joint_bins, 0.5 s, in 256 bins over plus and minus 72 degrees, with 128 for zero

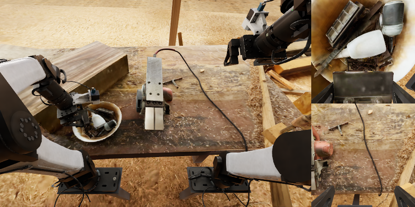R joints -13 76 98 -83 -6 -12, 276 -275 318, 49 0 -87, 0 -100 0, 95. L joints 25 82 58 -67 8 91, 214 303 101, 3 -13 -99, -92 -40 2, 83. Camera -85 1 561, 63 -1 -78, -1 -100 1

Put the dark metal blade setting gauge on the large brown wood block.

128 128 128 128 128 128 255 128 128 128 128 128 128 113
